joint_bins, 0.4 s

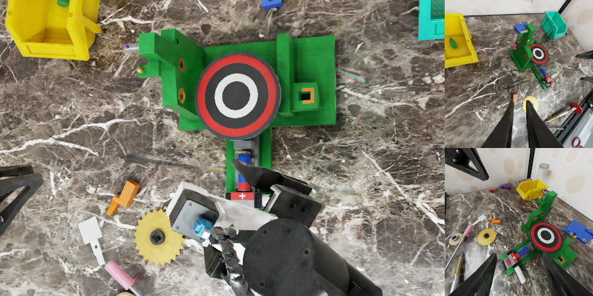R joints 37 76 46 -2 -19 -14, 282 -22 177, 45 74 -50, 87 -49 4, 71. L joints -2 68 58 -46 30 12, 296 216 200, 50 -50 -71, -47 -84 27, 19. Camera 299 -189 692, 7 32 -95, 3 -95 -32

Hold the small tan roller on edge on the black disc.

146 141 161 82 143 175 196 128 128 128 128 128 128 52
